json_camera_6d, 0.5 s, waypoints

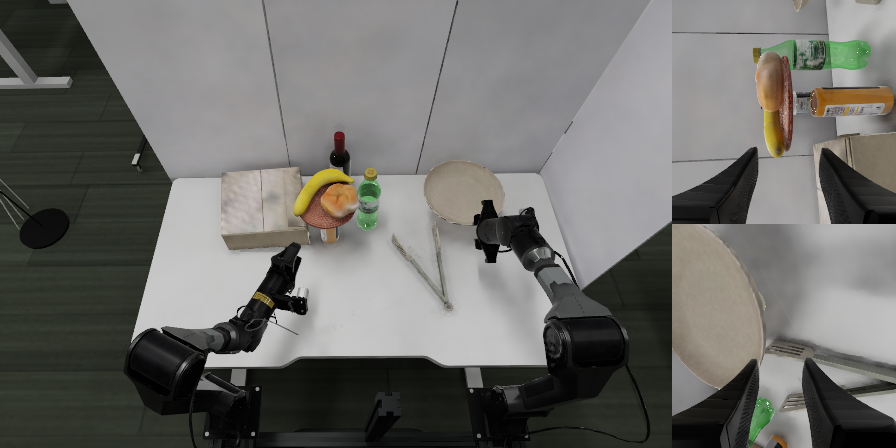R 354 20 1015, 0 3 100, 3 100 -3, 32. L -95 72 958, 43 -71 56, -4 61 79, 45. Camera 1054, -2 -52 -85
{"right": {"position": [0.354, 0.020, 1.015], "rotation": [0.999, -0.034, -0.003, 0.034, 0.999, -0.035], "gripper": 0.032}, "left": {"position": [-0.095, 0.072, 0.958], "rotation": [0.904, 0.361, -0.229, -0.041, 0.606, 0.794], "gripper": 0.045}}

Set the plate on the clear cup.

{"right": {"position": [0.355, 0.032, 0.996], "rotation": [0.999, -0.038, -0.003, 0.038, 0.998, -0.048], "gripper": 0.032}, "left": {"position": [-0.095, 0.072, 0.958], "rotation": [0.904, 0.361, -0.230, -0.041, 0.608, 0.793], "gripper": 0.046}}
